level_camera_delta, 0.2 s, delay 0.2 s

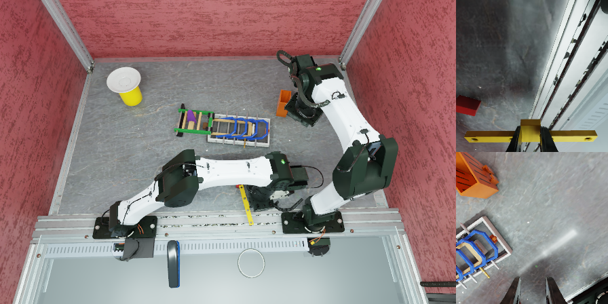R 237 732 490, 12 98 17, 78 1 -63, 26. L 82 858 257, -19 98 -4, 23 0 -97, 17. Camera 917, 0 89 46, 100 0 0

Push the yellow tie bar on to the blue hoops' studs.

R490506508500496502501 L493490524521484482483
